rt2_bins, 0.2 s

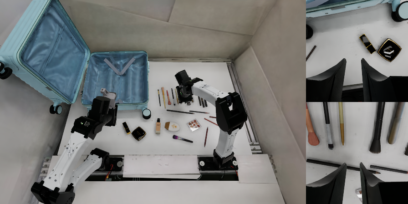R 366 -147 63, 37 1 -93, 13 -99 4, 25. L 198 249 188, 65 -11 -75, -17 -98 0, 28. Camera -168 40 965, 51 0 -86, -1 -100 0

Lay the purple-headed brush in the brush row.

0 104 126 128 128 128 149 188 128 128 128 128 128 128 179
